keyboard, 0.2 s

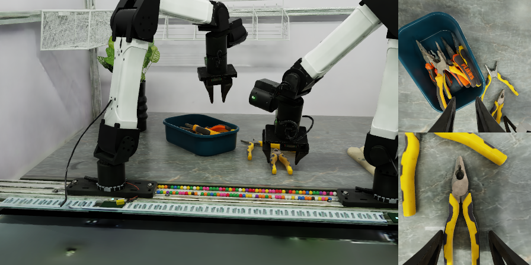R 221 373 1028, 2 91 42, 99 3 -10, 67. L 53 241 1175, 3 95 31, 98 -8 16, 30. Camera 394, 0 28 96, 100 0 0

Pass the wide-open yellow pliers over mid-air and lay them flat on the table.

R> a2 r9 w1 L> a3 f5 w1 k1 j5 x1
